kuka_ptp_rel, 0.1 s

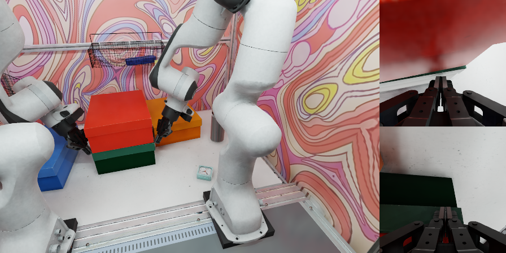R joints -88 8 109 -158 49 147 12, 320 -92 116, -17 51 -84, -98 -19 8, 1. L joints 13 -7 -20 -161 -48 137 88, 317 199 114, -14 -46 -88, -98 17 7, 1. Camera -460 -37 644, 83 -21 -52, -25 -97 0

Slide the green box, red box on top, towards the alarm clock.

R: PTP_REL {A1 -1.07, A2 0.38, A3 0.62, A4 -0.47, A5 -0.55, A6 -0.37, A7 0.15}
R: GRIP(0.3)
L: PTP_REL {A1 -0.11, A2 -0.25, A3 -0.08, A4 -0.22, A5 0.10, A6 -0.56, A7 -0.41}
L: GRIP(0.0)
